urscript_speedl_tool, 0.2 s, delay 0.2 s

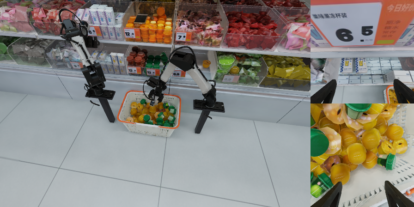R -18 947 792, -27 96 4, -90 -27 35, 73. L -437 512 945, 14 55 82, 99 -1 -17, 94. Camera 1198, -1 78 63, 100 1 0

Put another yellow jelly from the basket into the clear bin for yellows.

speedl(in_tool([-0.007, -0.005, 0.023, 0.06, 0.03, -0.02]), a=5) # right
rq_move(54) # right
speedl(in_tool([0.000, 0.000, 0.000, 0.00, 0.00, 0.00]), a=5) # left
rq_move(0) # left
